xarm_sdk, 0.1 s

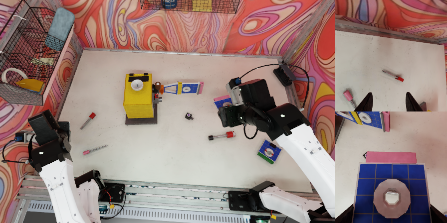R 270 -173 225, 53 20 -82, 35 -94 0, 78. L 174 437 178, 50 47 -72, 83 -3 56, 41. Camera -87 24 853, 48 3 -88, 6 -100 0
right.set_servo_cartesian([269.9, -173.4, 225.0, -179.8, -34.7, 20.4])
right.set_gripper_position(724)
left.set_servo_cartesian([173.9, 437.4, 178.3, 142.2, -24.0, 105.6])
left.set_gripper_position(386)

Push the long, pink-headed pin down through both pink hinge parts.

right.set_servo_cartesian([268.9, -174.9, 230.9, -179.9, -34.8, 19.5])
right.set_gripper_position(333)
left.set_servo_cartesian([163.0, 436.5, 140.0, 153.5, -16.2, 104.4])
left.set_gripper_position(383)
